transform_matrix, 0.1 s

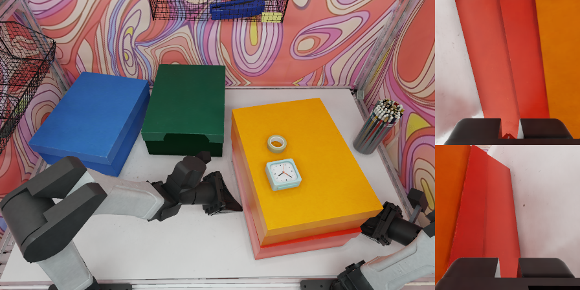R 162 -360 47, 69 58 -44, 2 -62 -79, 0. L 205 -62 64, 25 -82 -52, -11 -55 83, 0. Camera -110 3 768, 60 -1 -80, -2 -100 1
right matrix: 0.728 0.015 0.685 0.162 -0.532 -0.619 0.579 -0.360 0.432 -0.786 -0.442 0.047; gripper: 0.000
left matrix: 0.963 -0.106 0.248 0.205 0.150 -0.552 -0.820 -0.062 0.223 0.827 -0.515 0.064; gripper: 0.000

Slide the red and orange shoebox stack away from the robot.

right matrix: 0.722 0.030 0.692 0.161 -0.532 -0.616 0.581 -0.345 0.443 -0.787 -0.428 0.048
left matrix: 0.959 -0.116 0.260 0.210 0.150 -0.573 -0.806 -0.078 0.242 0.811 -0.532 0.049
